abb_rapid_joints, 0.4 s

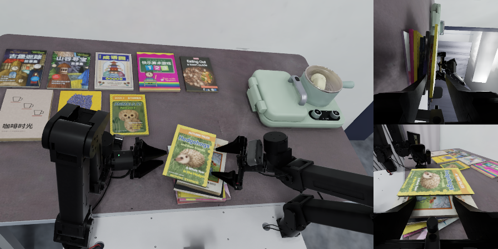R joints 25 57 12 13 -39 -21, 189 -94 91, 32 85 -42, 93 -36 -1, 87. L joints -17 104 11 81 68 -82, 202 78 96, 10 -99 -7, 6 -7 100, 45. Camera -251 201 839, 60 -23 -77, -14 -97 18
T_ROB_R: MoveAbsJ [25.4,56.5,11.5,12.9,-39.0,-21.2], vmax, fine, tool0;
T_ROB_R: g_MoveTo 87.2;
T_ROB_L: MoveAbsJ [-17.3,104.2,10.5,81.3,67.7,-81.9], vmax, fine, tool0;
T_ROB_L: g_MoveTo 45.4;

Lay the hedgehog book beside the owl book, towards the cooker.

T_ROB_R: MoveAbsJ [25.1,56.7,11.2,13.1,-38.0,-21.2], vmax, fine, tool0;
T_ROB_R: g_MoveTo 87.6;
T_ROB_L: MoveAbsJ [-17.1,104.1,10.1,82.9,65.2,-81.0], vmax, fine, tool0;
T_ROB_L: g_MoveTo 44.8;
